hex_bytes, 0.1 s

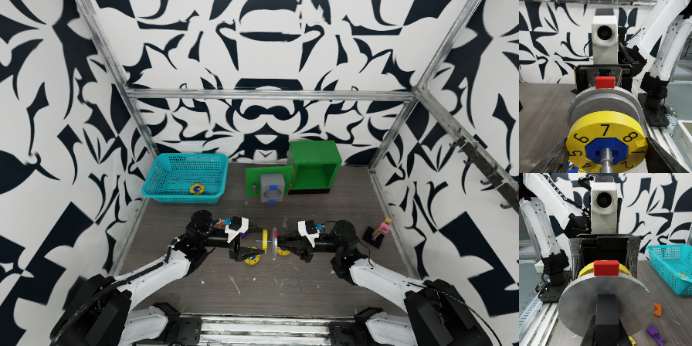R 72 640 270, -100 1 2, 2 3 100, 14. L 10 631 271, 100 5 -4, -4 -3 -100, 67. Camera 873, 1 76 65, 100 -1 0

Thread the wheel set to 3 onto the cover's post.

800800800800800800FFF8018008228037FF80F5BD
